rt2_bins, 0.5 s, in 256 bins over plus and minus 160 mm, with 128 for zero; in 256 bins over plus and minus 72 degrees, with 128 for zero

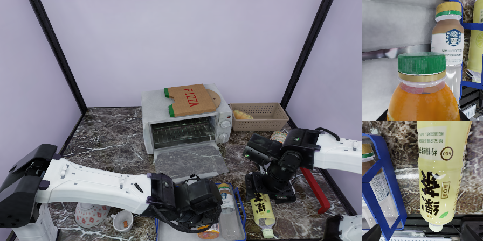R 124 -224 108, -1 7 -100, -12 -99 -7, 85. L 84 -49 85, 23 -47 -86, -1 -88 48, 61. Camera -159 22 684, 75 0 -66, -2 -100 -2

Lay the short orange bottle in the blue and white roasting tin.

0 127 128 127 128 128 128 28 128 128 126 128 128 128 201
